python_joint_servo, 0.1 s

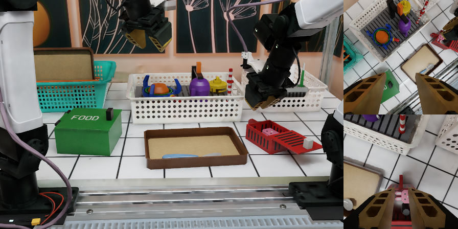R joints 19 75 45 -35 -2 -4, 282 -206 84, 39 17 -91, 39 -92 0, 24. L joints -39 93 97 -68 0 0, 291 63 238, 32 -27 -91, -64 -77 0, 53. Camera -572 51 403, 93 -4 -37, -4 -100 0
right.servo_j([0.334, 1.316, 0.792, -0.606, -0.041, -0.066])
right.gripper.move(0.024)
left.servo_j([-0.689, 1.626, 1.690, -1.191, 0.007, -0.003])
left.gripper.move(0.053)

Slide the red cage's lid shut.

right.servo_j([0.334, 1.323, 0.789, -0.598, -0.045, -0.068])
right.gripper.move(0.025)
left.servo_j([-0.689, 1.632, 1.690, -1.188, 0.007, -0.002])
left.gripper.move(0.052)
